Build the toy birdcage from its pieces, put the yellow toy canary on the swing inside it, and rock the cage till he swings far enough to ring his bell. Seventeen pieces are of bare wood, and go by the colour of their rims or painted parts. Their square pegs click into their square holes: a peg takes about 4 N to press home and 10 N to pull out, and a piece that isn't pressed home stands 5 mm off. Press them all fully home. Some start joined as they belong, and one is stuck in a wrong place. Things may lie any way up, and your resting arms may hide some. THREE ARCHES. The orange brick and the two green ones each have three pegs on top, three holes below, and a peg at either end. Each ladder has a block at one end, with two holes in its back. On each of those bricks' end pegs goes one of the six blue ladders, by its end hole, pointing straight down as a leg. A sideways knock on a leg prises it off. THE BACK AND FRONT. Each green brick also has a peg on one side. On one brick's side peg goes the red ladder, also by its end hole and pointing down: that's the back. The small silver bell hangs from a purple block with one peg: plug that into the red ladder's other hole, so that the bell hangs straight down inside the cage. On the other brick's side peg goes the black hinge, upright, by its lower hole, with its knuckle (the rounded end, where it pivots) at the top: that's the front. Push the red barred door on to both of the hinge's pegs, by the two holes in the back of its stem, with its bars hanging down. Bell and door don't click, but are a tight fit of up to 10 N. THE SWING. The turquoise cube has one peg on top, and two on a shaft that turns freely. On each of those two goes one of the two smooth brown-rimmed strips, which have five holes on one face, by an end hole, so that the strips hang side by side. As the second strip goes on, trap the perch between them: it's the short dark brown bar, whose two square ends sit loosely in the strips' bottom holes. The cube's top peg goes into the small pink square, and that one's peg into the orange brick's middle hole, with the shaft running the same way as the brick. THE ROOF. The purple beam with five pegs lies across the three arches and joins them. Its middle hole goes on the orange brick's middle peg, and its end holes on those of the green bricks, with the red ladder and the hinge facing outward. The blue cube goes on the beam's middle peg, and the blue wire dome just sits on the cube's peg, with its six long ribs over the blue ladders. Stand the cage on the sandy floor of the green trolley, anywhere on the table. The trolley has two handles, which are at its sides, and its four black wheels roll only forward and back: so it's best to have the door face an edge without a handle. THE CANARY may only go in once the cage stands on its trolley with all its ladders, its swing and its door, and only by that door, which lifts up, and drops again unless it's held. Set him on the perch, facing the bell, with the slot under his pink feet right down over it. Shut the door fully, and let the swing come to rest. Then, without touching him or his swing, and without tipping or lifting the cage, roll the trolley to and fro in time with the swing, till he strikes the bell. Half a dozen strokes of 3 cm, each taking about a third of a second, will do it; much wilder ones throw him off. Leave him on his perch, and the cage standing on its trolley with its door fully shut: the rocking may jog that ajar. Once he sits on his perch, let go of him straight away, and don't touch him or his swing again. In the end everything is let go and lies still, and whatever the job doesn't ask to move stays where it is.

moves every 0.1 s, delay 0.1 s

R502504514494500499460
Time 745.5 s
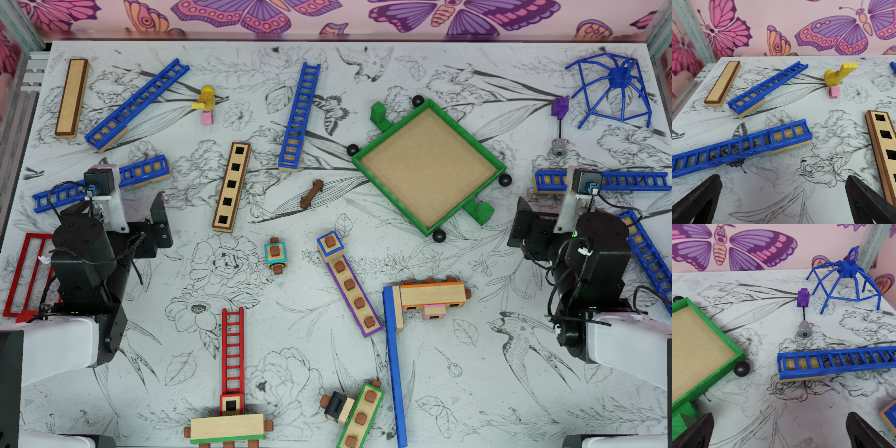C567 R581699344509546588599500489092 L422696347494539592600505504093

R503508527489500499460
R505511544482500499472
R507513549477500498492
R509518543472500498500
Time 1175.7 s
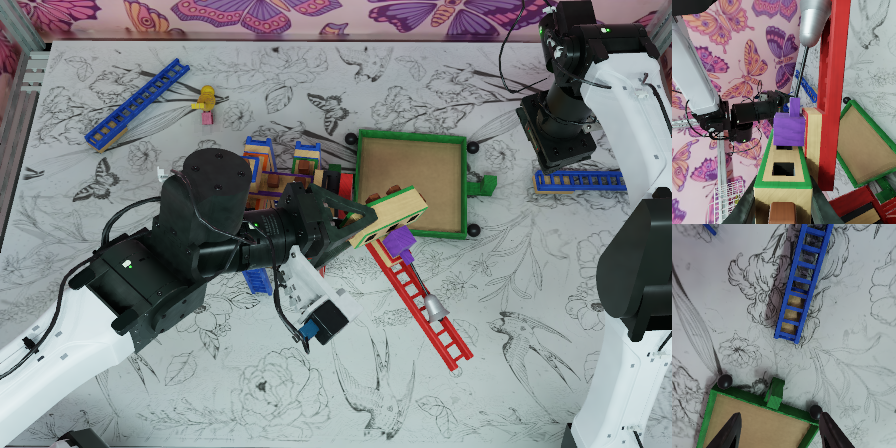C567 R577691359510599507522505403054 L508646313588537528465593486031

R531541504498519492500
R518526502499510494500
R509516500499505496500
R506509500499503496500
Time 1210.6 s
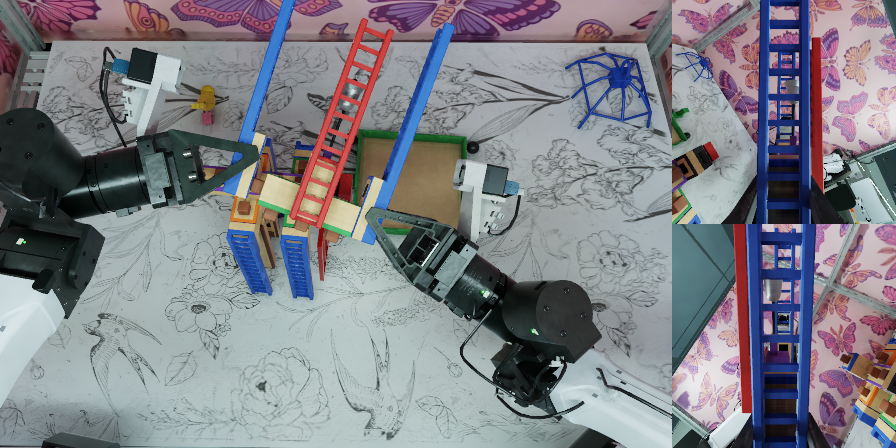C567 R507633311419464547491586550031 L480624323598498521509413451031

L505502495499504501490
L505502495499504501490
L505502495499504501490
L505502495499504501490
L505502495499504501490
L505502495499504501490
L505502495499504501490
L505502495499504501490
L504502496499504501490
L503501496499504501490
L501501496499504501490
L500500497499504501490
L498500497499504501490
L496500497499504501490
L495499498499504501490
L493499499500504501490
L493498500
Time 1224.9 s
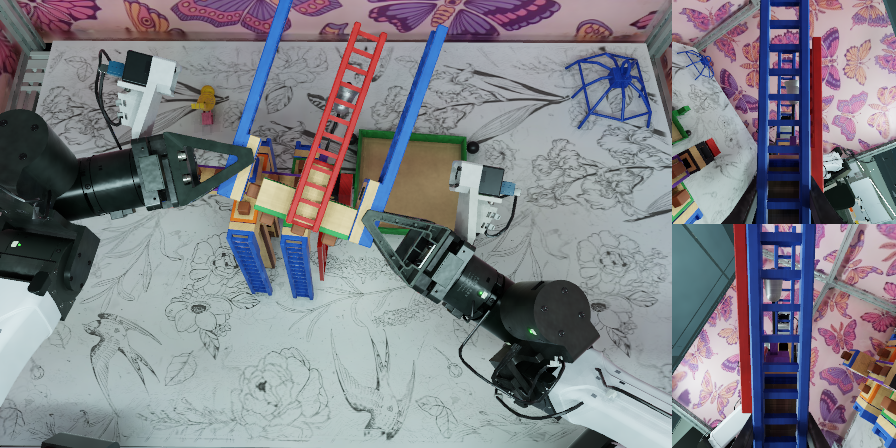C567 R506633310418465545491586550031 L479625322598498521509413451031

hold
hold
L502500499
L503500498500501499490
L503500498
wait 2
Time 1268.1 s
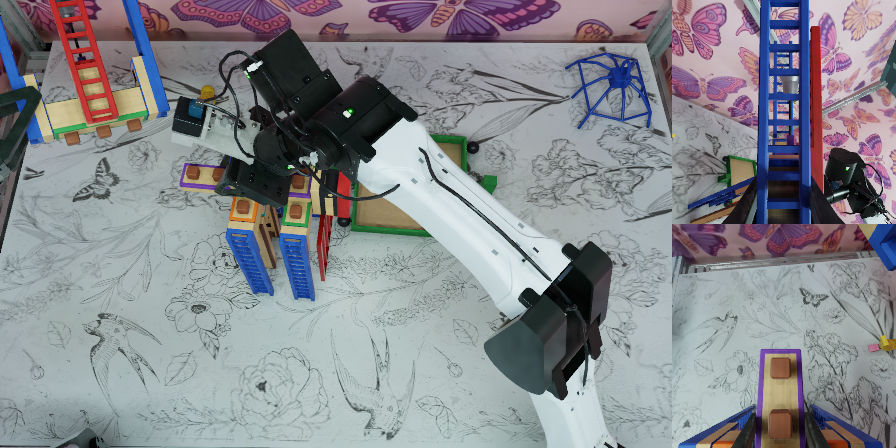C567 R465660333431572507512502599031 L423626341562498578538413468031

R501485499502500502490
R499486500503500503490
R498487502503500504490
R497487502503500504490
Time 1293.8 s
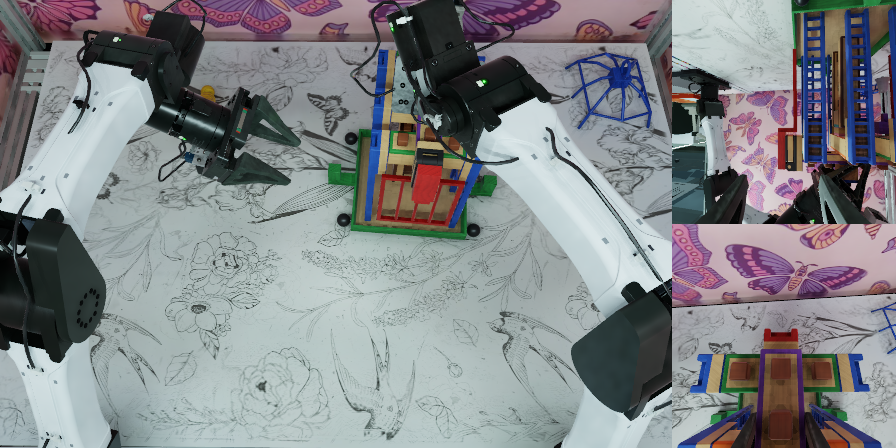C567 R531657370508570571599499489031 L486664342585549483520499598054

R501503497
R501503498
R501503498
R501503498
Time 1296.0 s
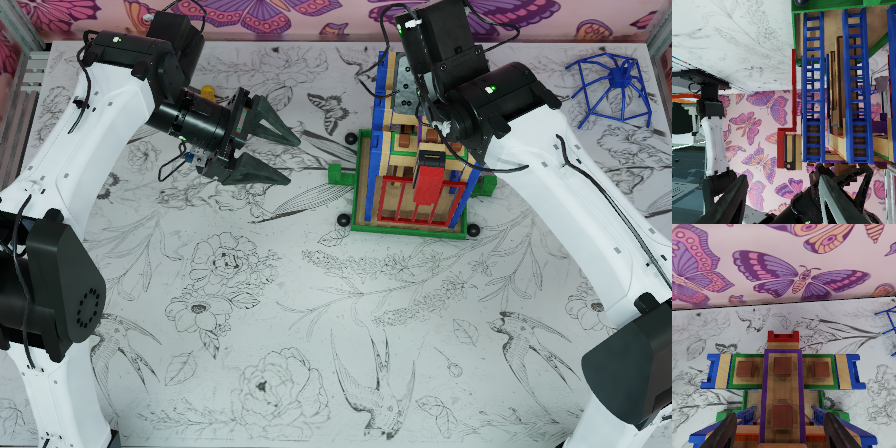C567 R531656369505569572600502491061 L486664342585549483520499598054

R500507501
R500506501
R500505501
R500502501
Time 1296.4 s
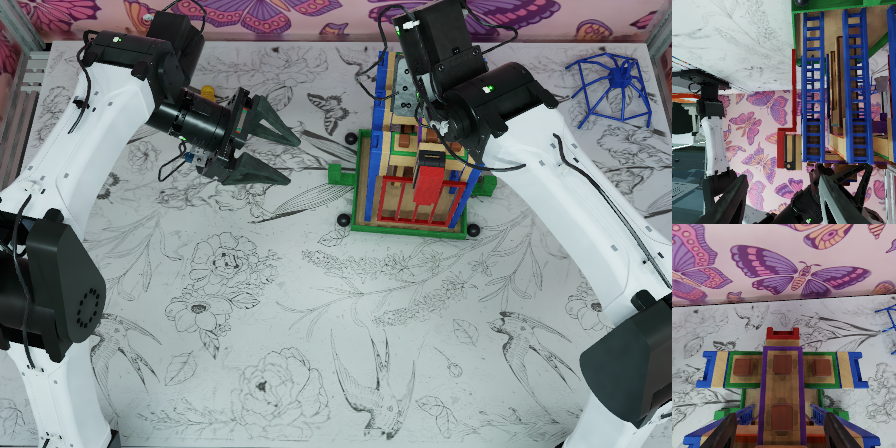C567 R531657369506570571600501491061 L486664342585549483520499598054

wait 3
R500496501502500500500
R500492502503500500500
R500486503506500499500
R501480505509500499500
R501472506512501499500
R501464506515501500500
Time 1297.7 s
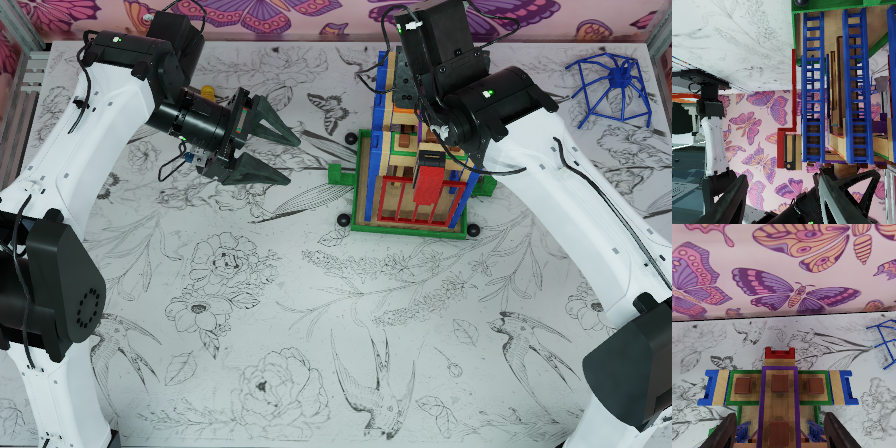C567 R532652372508562578600499491061 L486664342585549483520499598054

R499453501517500501500
R499464500513500502500
R499472499509500502500
R500476498507500502500
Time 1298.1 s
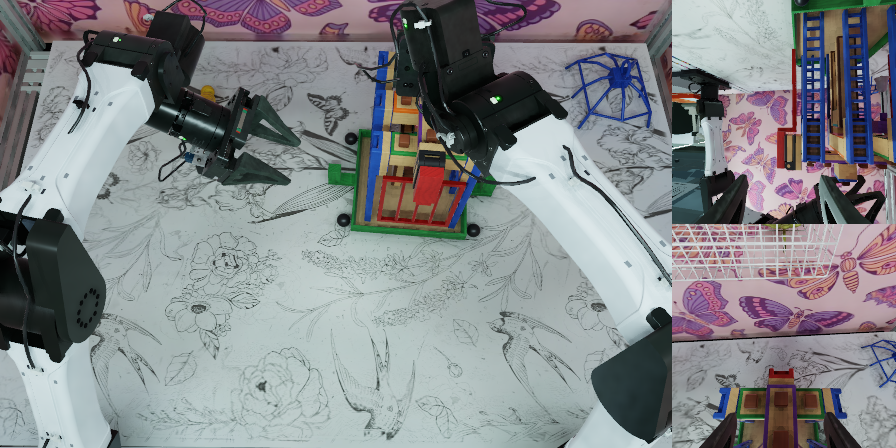C567 R532645373508553584600499491061 L486664342585549483520499598054

R500476497507500502500
R499476497506500502500
R499478497506500502500
R499484498504500502500
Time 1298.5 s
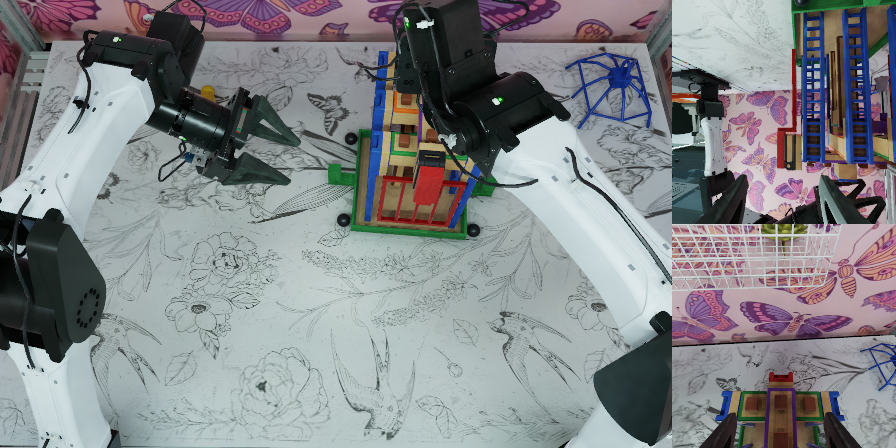C567 R531642373508551586600499491061 L486664342585549483520499598054

R500490499503500501500
R500496501
hold
hold
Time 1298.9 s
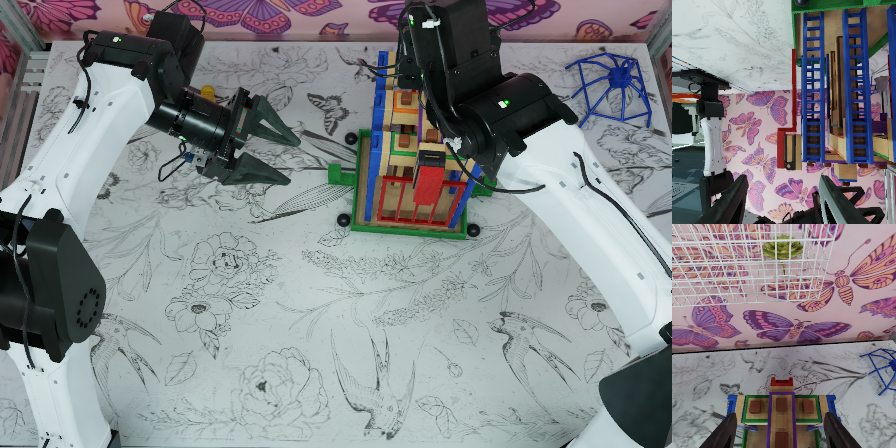C567 R531639373508548587600501491061 L486664342585549483520499598054

hold
R509494507501499501500
R518489513
R535490525503499502467
R548492534504498503467
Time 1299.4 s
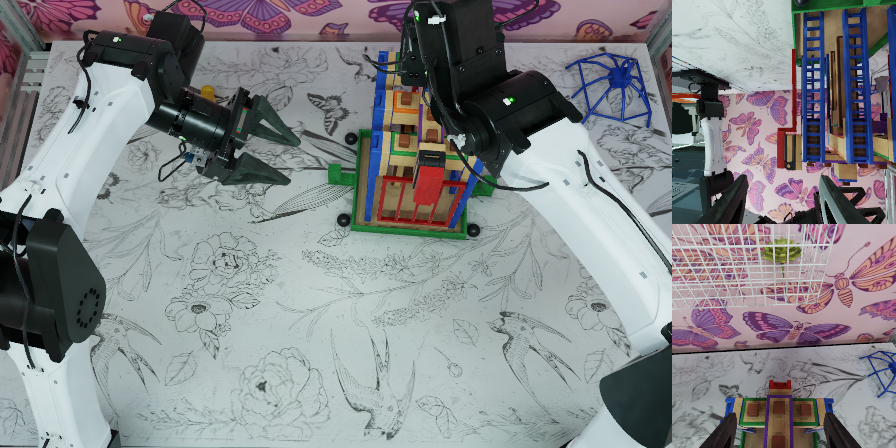C567 R534637374507547588600501491053 L486664342585549483520499598054

R554507538503497502482
R551519538501494501500
R545532536499492499500
R543541535498491498500
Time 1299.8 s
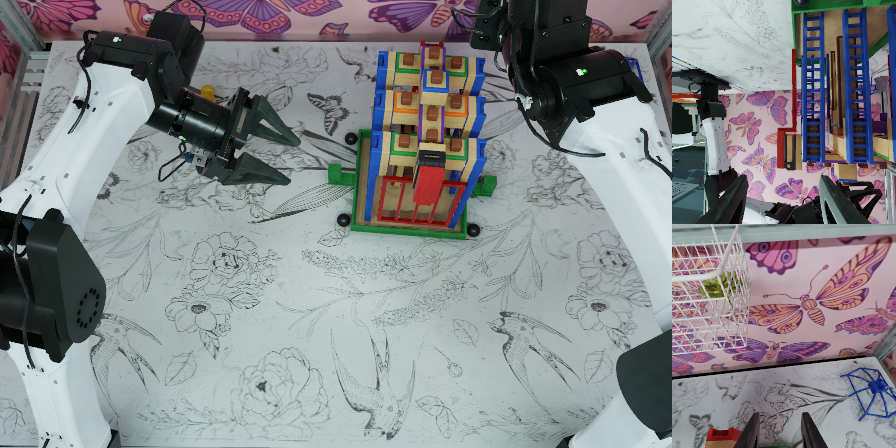C567 R555635384510542590599503488028 L486664342585549483520499598054

R544549534497491498500
R546552531496491498500
R548551526497492499500
R549549523498491499500
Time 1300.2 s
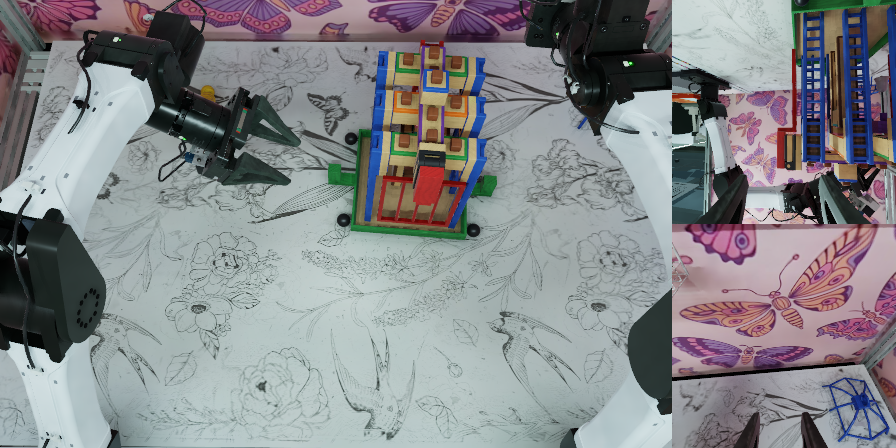C567 R574645393509543590599500490028 L486664342585549483520499598054

R549550518498491499500
R549552515498491499500
R548556510498492499500
R547558506497492500500
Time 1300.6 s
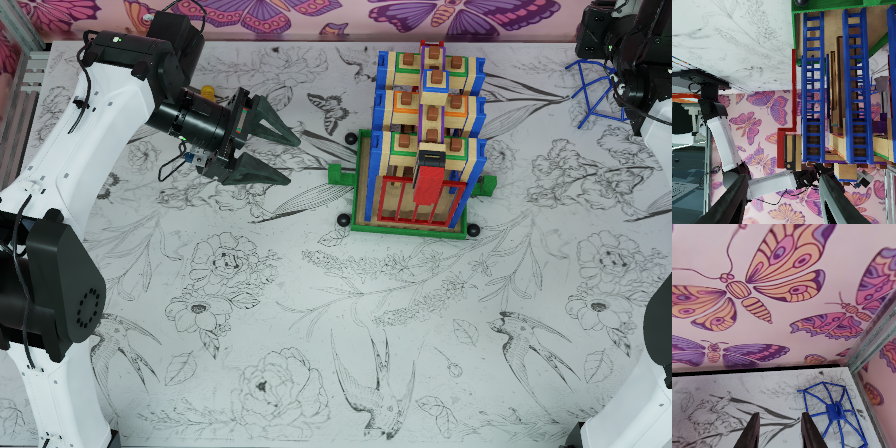C567 R593656397508544590600498492028 L486664342585549483520499598054

R545562502497492501500
R543565499496492501500
R538568495495492502500
R534570493495492503500
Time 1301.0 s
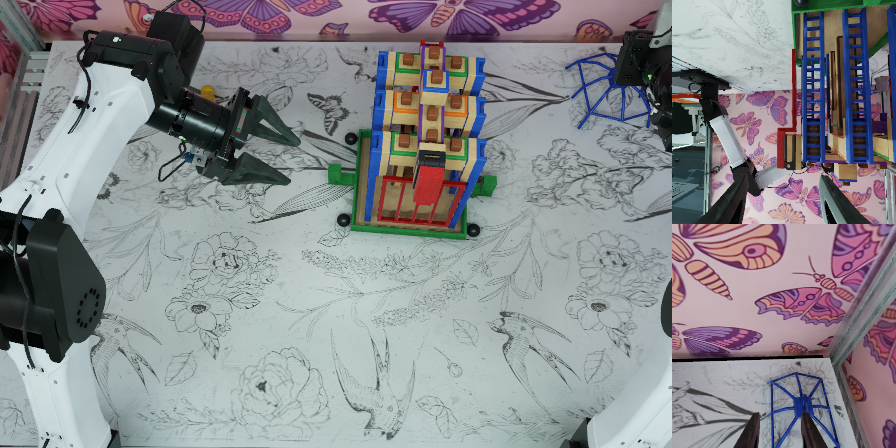C567 R611671396507546589600497494028 L486664342585549483520499598054

R521562503496492503500
R510553514497493503500
R500537515498494502500
R495519512500495502500
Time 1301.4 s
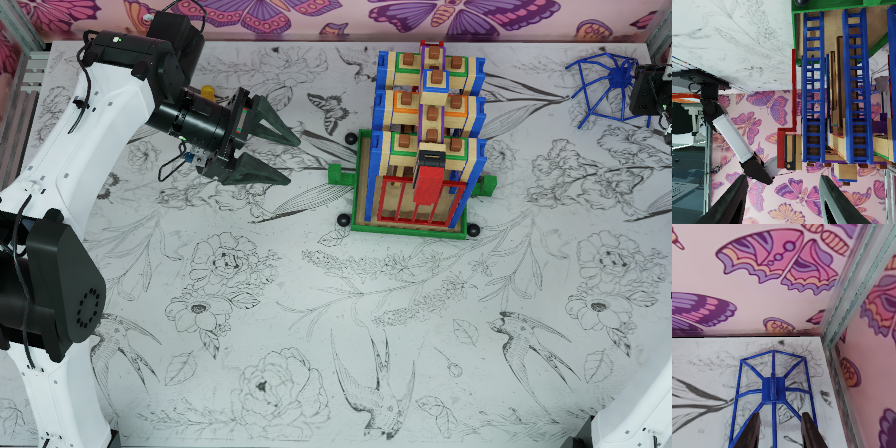C567 R621687396505550586600498496028 L486664342585549483520499598054

R494506506501495502500
R494504505501496502500
R494507504500496502500
R494509503500497502500
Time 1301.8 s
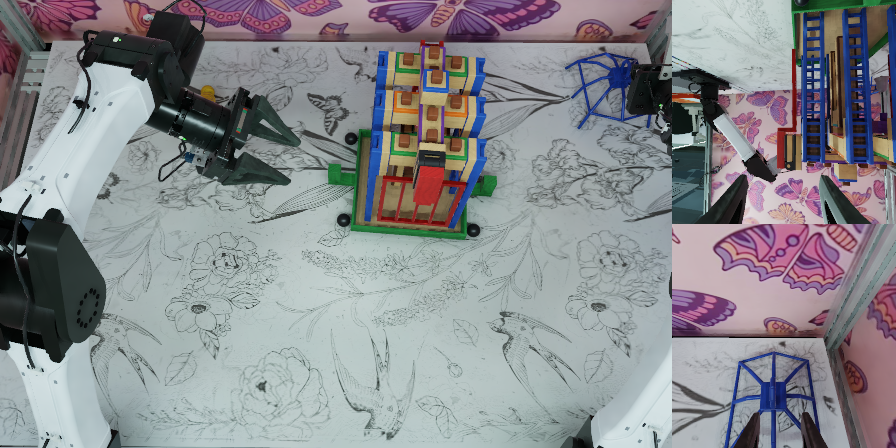C567 R621688398503549587600498497028 L486664342585549483520499598054

R495510502499497502500
R496510501499498502500
R498508500
R499504500
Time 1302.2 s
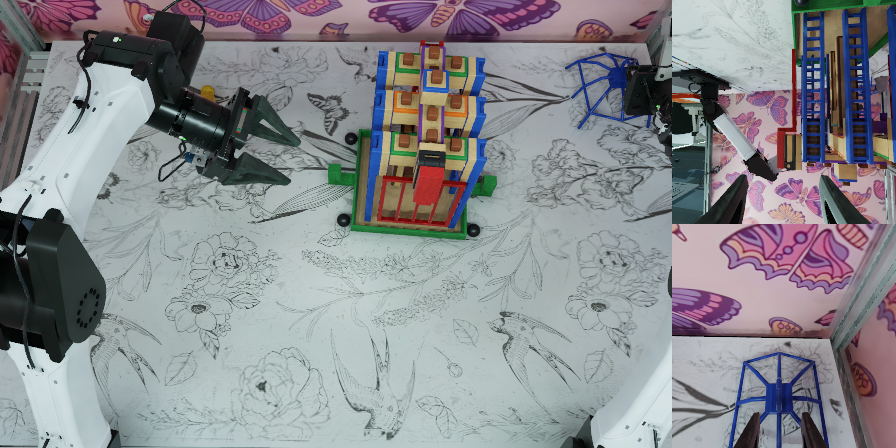C567 R620690399500549587600499500028 L486664342585549483520499598054

hold
hold
hold
R500505507
R500508513
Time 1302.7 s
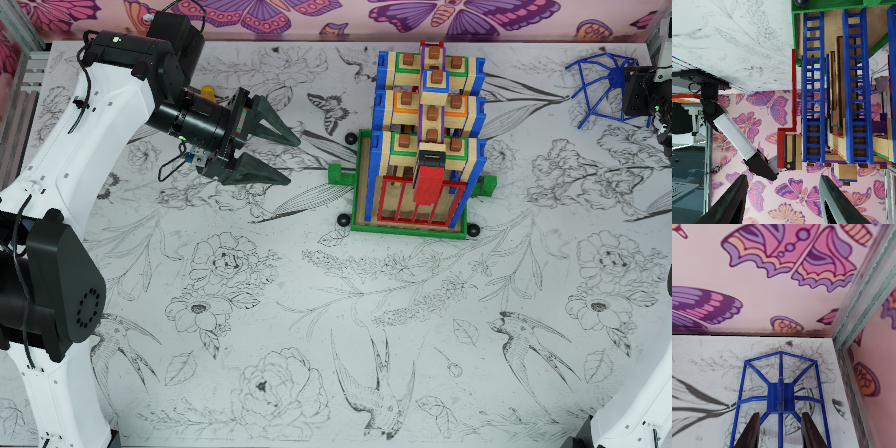C567 R620690399500549587600500500028 L486664342585549483520499598054

R500510517
R500510515
R501508512
R502506507
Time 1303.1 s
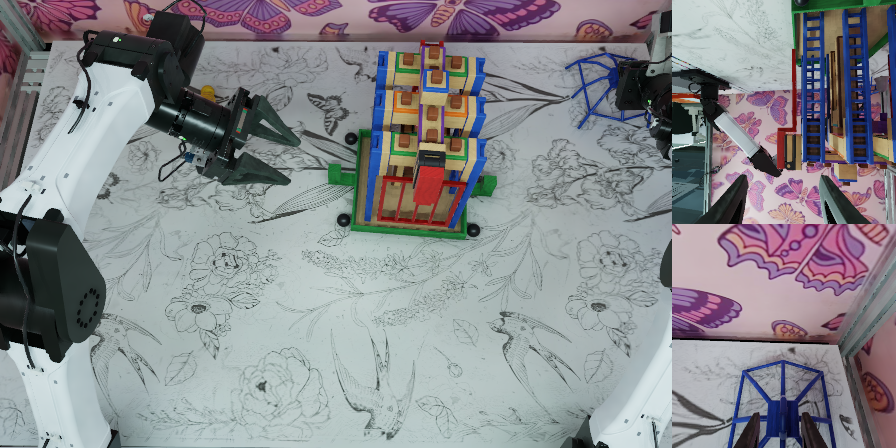C567 R619693404499548587600499502028 L486664342585549483520499598054

R502506505
R502507505498502501500
R503507506498502501500
R502509506497502501500
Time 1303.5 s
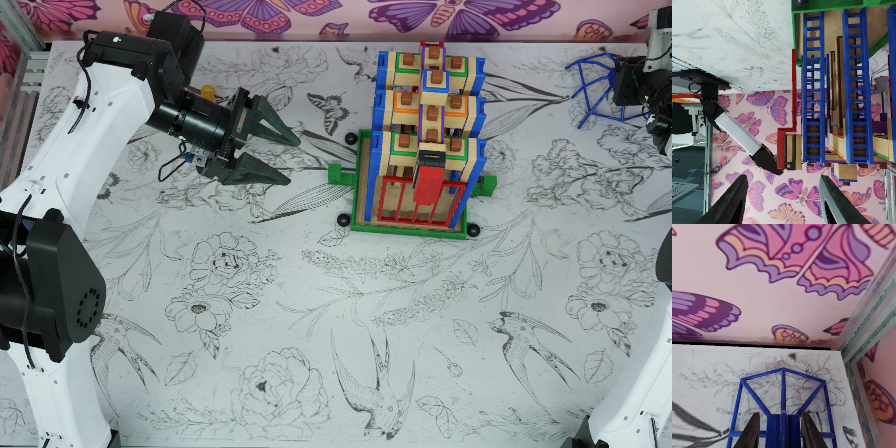C567 R619694407498547588600499502028 L486664342585549483520499598054

R502509504497503501500
R502508501497503501500
R502508499497503501500
R503506498497503501500
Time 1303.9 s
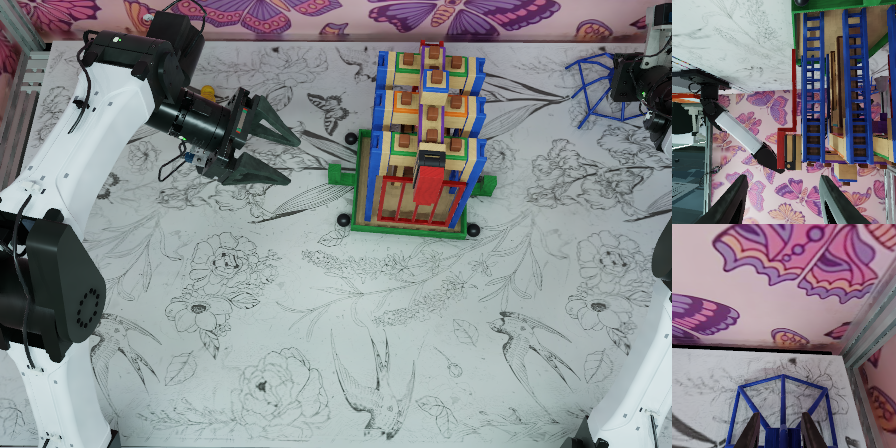C567 R619695409498547588600499503028 L486664342585549483520499598054

R503506498497503501500
R503506498497503501500
R503506498497502501500
R502505498497502501500
R501504498
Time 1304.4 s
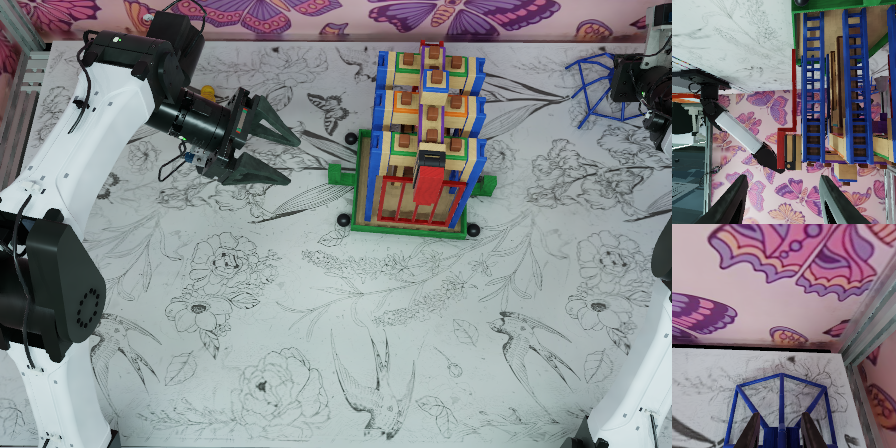C567 R619695409499548588600499501028 L486664342585549483520499598054

R501503499
hold
hold
hold
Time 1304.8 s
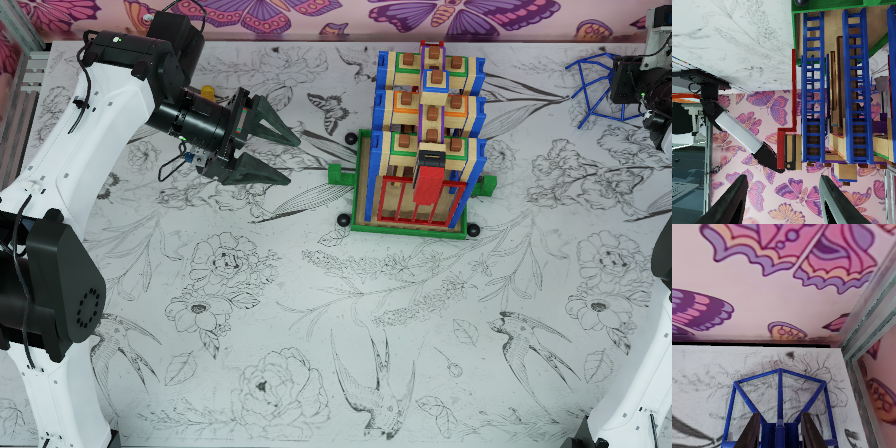C567 R620696408500550587600499500028 L486664342585549483520499598054

hold
R500499500500500500472
R500499500500500500472
R500499500500500500489
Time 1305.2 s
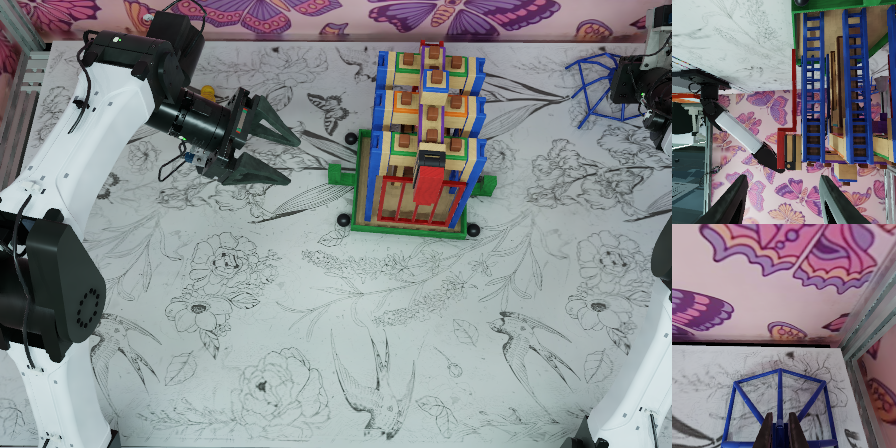C567 R620696408500550587600500500008 L486664342585549483520499598054

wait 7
R499495499
R499490497
R498475493
R497459488
R494439481
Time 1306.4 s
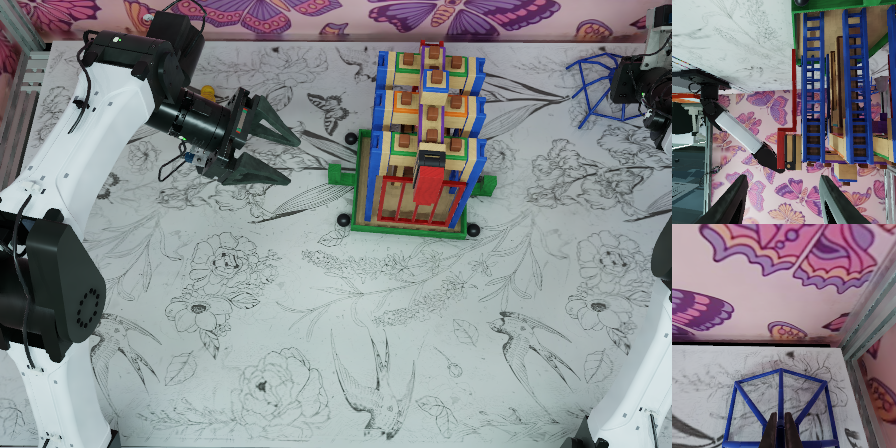C567 R620696408500551586600500500005 L486664342585549483520499598054

R494419478
R493409476504500498496
R492411475503500499496
R492417475
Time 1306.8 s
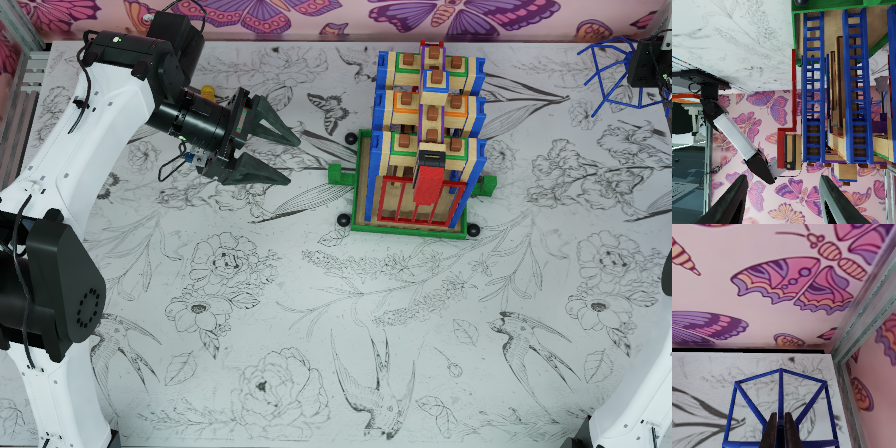C567 R618677403500551586600500500005 L486664342585549483520499598054

R490421476
R479427475501501501496
R467430475501502503496
R456435474502503505496
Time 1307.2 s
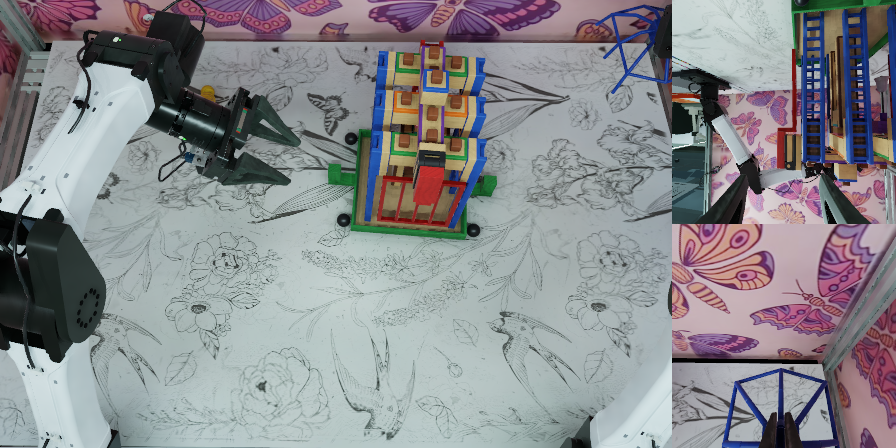C567 R614656398501550586600500499005 L486664342585549483520499598054

R453436475503504507496
R455438472504506508496
R458438471505508509496
R459438467506508509496
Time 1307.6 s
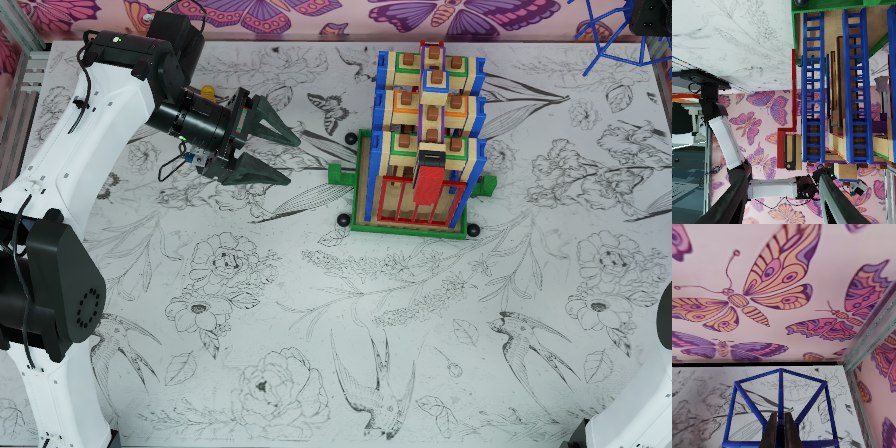C567 R597641393498550587600506499005 L486664342585549483520499598054

R460439465507508510496
R461441462507509510496
R461443460507509511496
R460447458506509510496
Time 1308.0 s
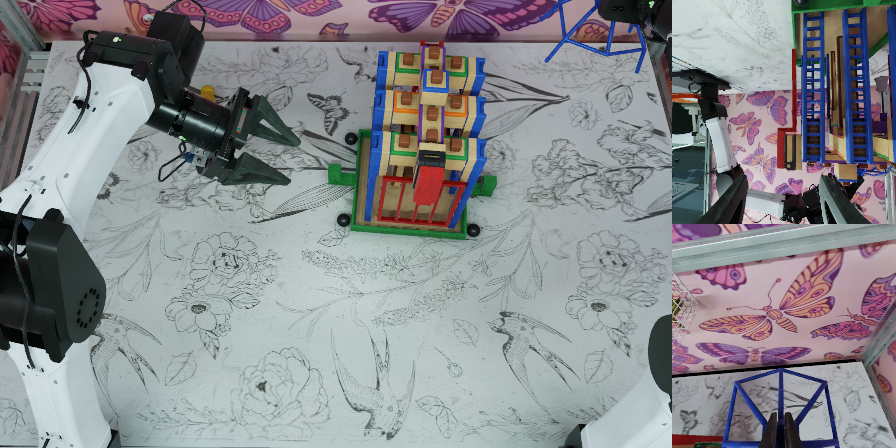C567 R581626385497546589599515495005 L486664342585549483520499598054

R460452457506509510496
R457462458504508508496
R456471460502508506496
R454487469499507500496
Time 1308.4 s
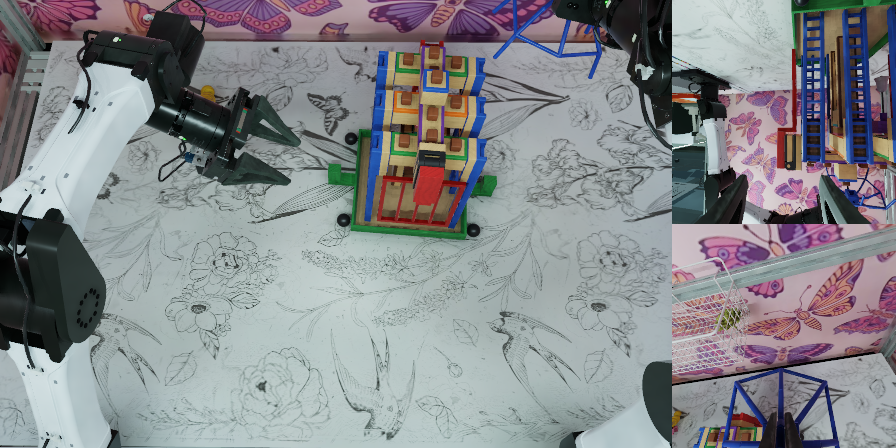C567 R563616374496544590597523493005 L486664342585549483520499598054

R455500477497507494496
R458514484496506489496
R460525492495505485496
R464533495494505483496
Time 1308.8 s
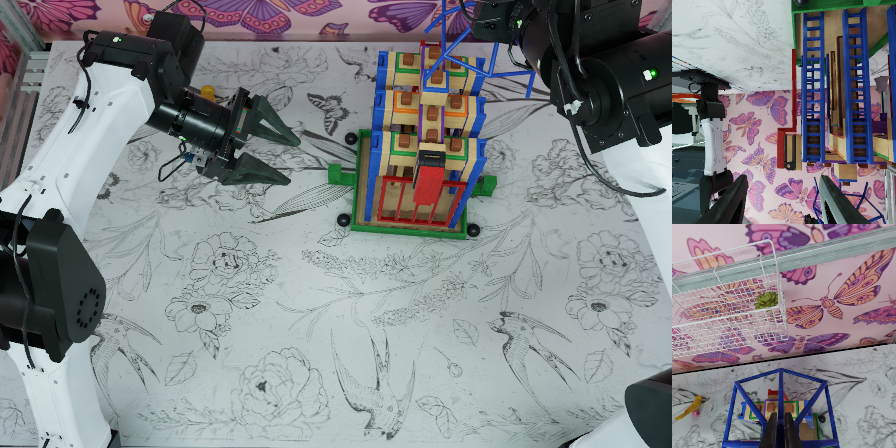C567 R542616367497546589598518494005 L486664342585549483520499598054

R466532495496504482496
R484529495499504487496
R500527497502505493496
R511523501503505496496
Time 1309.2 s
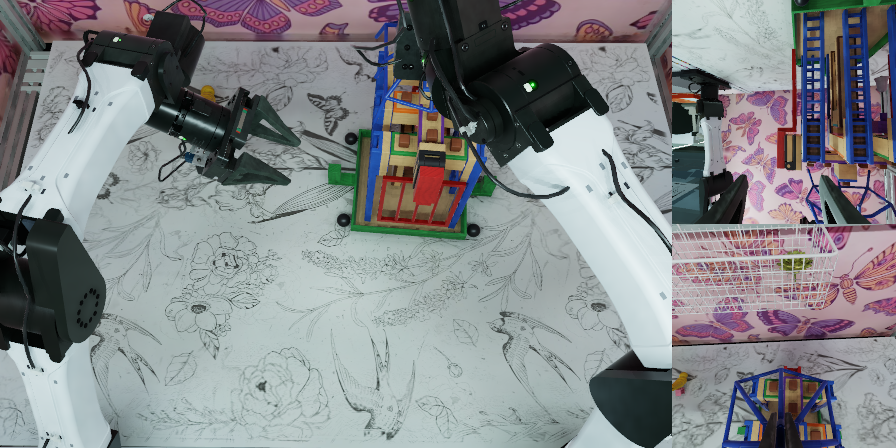C567 R527630365504554584600502495005 L486664342585549483520499598054

R513508501505505499496
R511493500506503501496
R511493500505503501496
R510493499504503500496
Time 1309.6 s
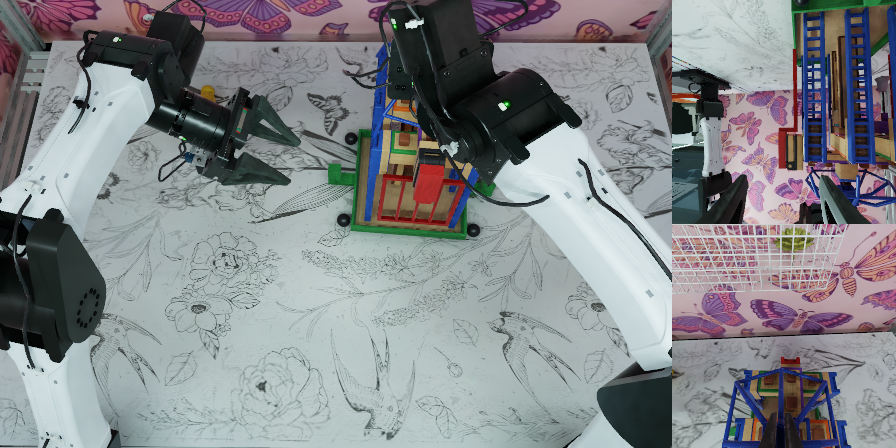C567 R528636366506553585600500493005 L486664342585549483520499598054

R510493499503502500496
R510493498503502500496
R510493498503502500496
R510493498502502500496
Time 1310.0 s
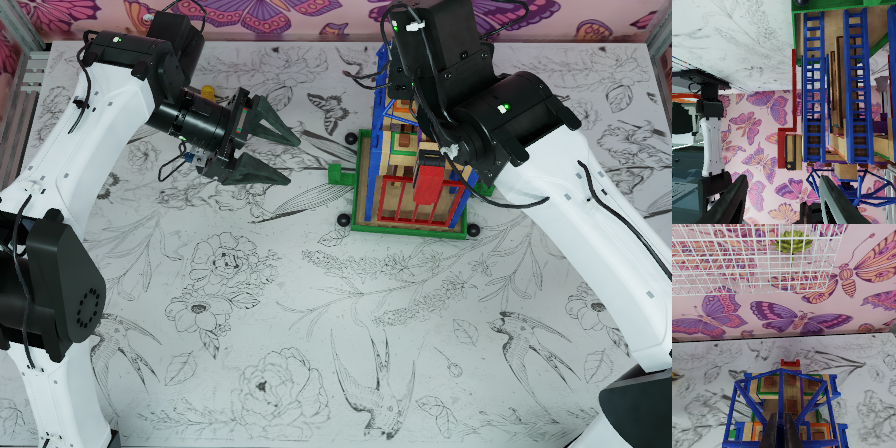C567 R528636366506552585600500492005 L486664342585549483520499598054

R508493499
R504494500
R501496499
R500497499
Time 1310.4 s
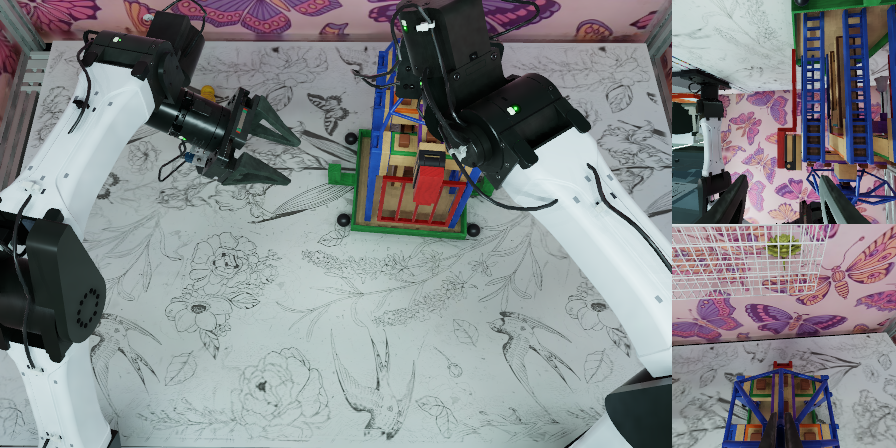C567 R530635366508551586600500490005 L486664342585549483520499598054

R499497499
hold
hold
hold
